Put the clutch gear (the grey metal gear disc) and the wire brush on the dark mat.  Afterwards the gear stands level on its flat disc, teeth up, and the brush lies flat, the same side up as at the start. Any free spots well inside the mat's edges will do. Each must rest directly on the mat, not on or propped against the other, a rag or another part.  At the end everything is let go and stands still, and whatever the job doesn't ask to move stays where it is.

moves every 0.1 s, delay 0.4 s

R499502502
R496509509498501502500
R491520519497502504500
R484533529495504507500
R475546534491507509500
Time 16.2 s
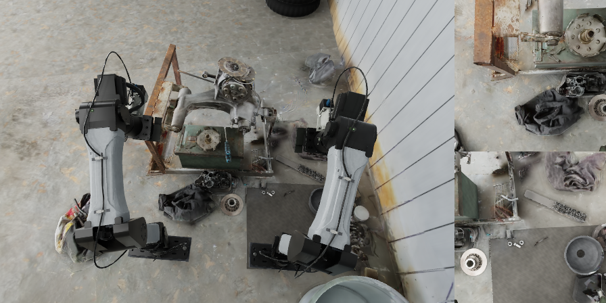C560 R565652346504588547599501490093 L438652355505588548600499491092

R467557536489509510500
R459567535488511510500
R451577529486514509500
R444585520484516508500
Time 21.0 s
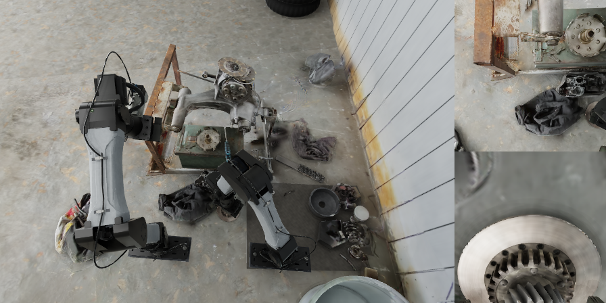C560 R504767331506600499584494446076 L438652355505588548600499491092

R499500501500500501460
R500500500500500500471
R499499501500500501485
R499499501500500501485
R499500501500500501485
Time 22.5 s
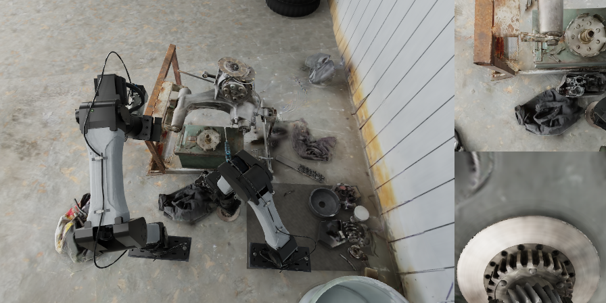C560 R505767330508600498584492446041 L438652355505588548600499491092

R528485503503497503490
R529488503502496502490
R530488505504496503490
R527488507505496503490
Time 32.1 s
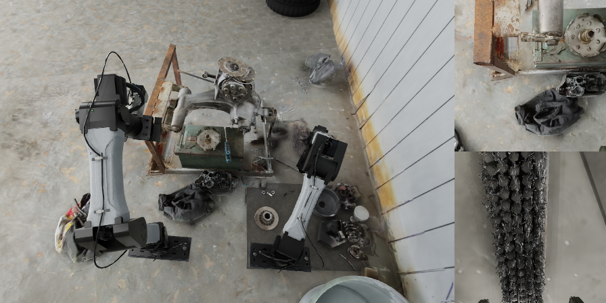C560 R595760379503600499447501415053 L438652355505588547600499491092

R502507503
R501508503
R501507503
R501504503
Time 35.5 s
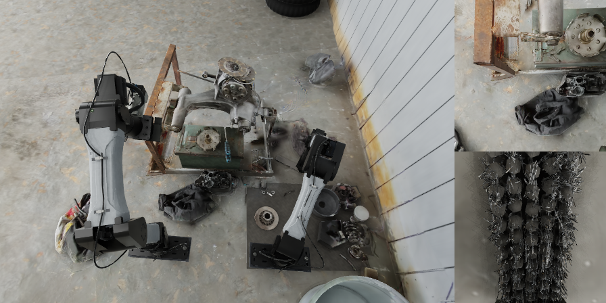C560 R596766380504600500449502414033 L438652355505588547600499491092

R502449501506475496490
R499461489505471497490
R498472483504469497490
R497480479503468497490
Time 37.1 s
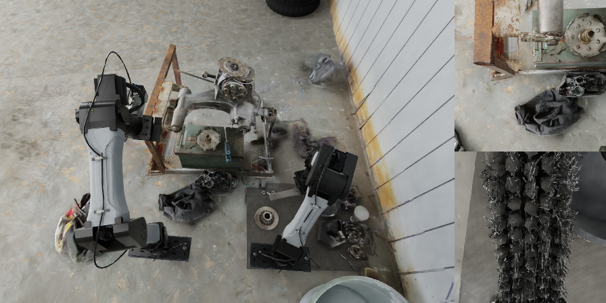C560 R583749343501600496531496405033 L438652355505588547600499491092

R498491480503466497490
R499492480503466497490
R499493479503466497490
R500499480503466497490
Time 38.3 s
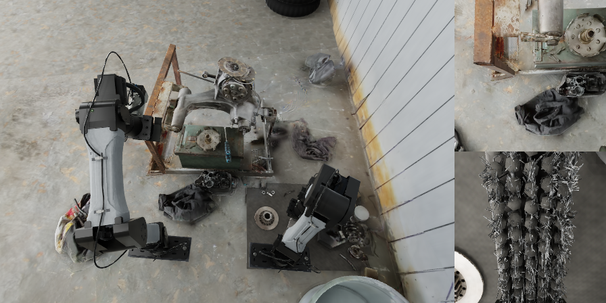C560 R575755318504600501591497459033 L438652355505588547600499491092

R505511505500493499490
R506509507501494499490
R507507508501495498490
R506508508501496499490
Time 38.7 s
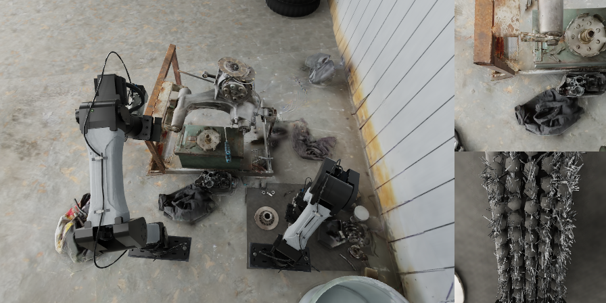C560 R575762316503600499595497470033 L438652355505588547600499491092

R507508509501496498490
R507508509502496498490
R507505510502496498490
R507503510501496499490
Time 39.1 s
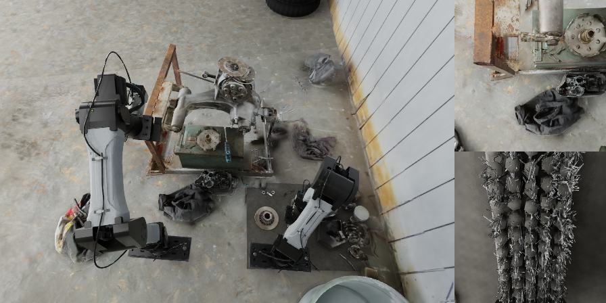C560 R575765315503600499596497471033 L438652355505588547600499491092

R507503510501496499490
R507503510502496498490
R507503510502496498490
R507503510501496499490
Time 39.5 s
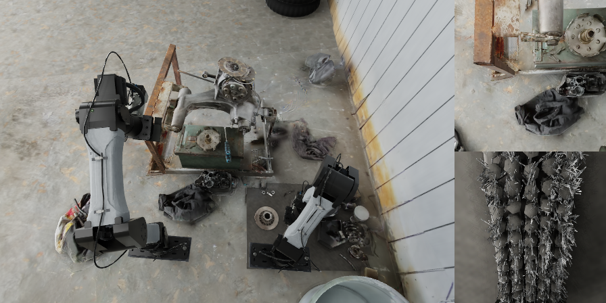C560 R575766315503600499596497471033 L438652355505588547600499491092

R507503509501496499490
R507503510502496498490
R507503510502496498490
R507503510501496499490
R507503510501496499490
R507503510502496498490
R507503510502496498490
R507503510501496499528
R507503509501496499528
R507502510502496498518
R507500511502496498500
R505500507501497499500
R502500504
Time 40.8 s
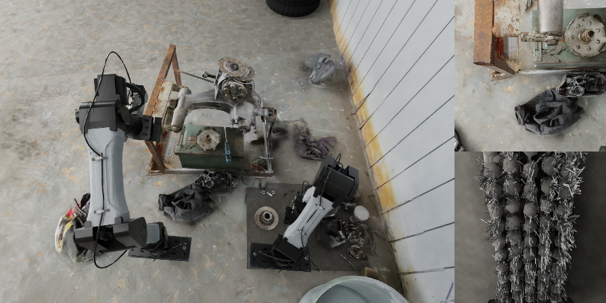C560 R575767315503600498596497471060 L438652355505588547600499491092

R499480499
R497459498
R501439506503500498500
R503431511506500496500
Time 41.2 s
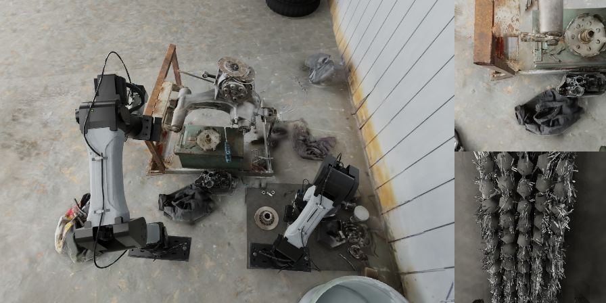C560 R577767318505600501597496474060 L438652355505588547600499491092

R502431509506501497500
R503431513507501496500
R504453515507501496500
R504477514506501497500
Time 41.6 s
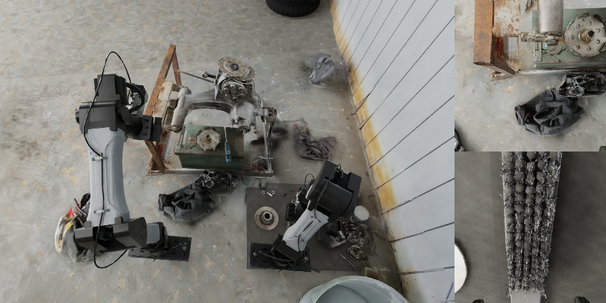C560 R574751314501600495597498475060 L438652355505588547600499491092

R501493507503501499500
R499496503
R500496504
R500496504
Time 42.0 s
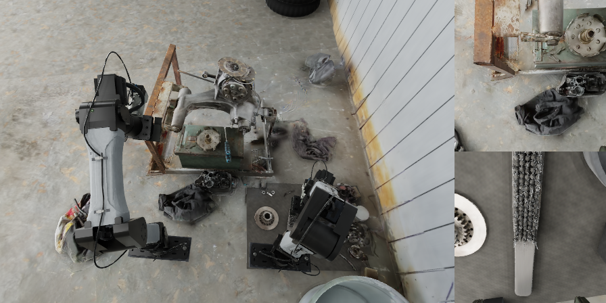C560 R576734317504600500597496475060 L438652355505588547600499491092

R500496504
R500496505
R500497504
R500498502
hold
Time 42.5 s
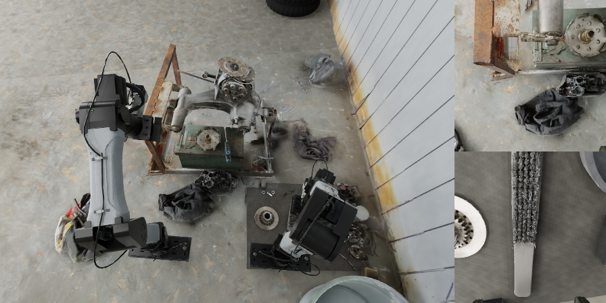C560 R575734317504600500597496475060 L438652355505588547600499491092

hold
hold
hold
hold
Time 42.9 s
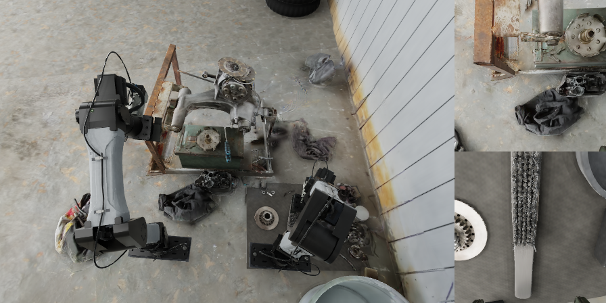C560 R576733318505600501596496474060 L438652355505588547600499491092

hold
hold
hold
hold
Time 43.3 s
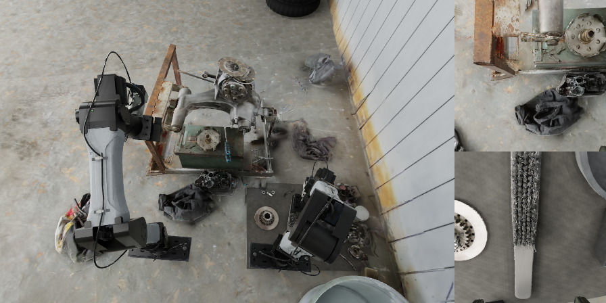C560 R576733318505600501596496474060 L438652355505588547600499491092

hold
hold
hold
hold
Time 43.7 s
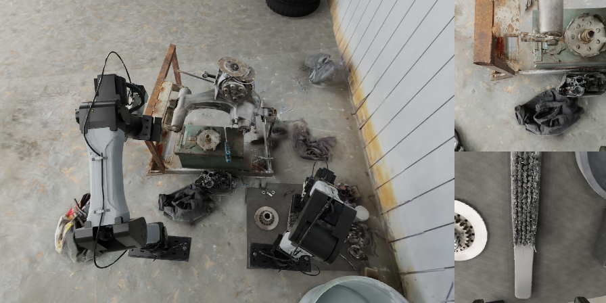C560 R576733318505600501596496474060 L438652355505588547600499491092

hold
hold
hold
hold
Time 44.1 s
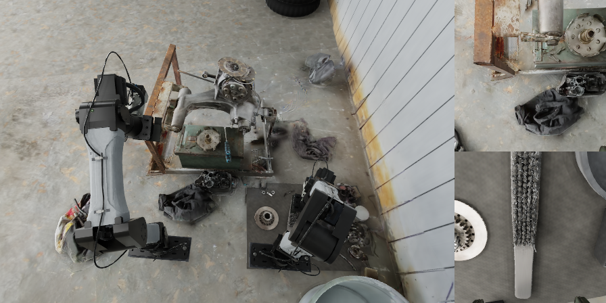C560 R576733318505600501596496474060 L438652355505588547600499491092

done
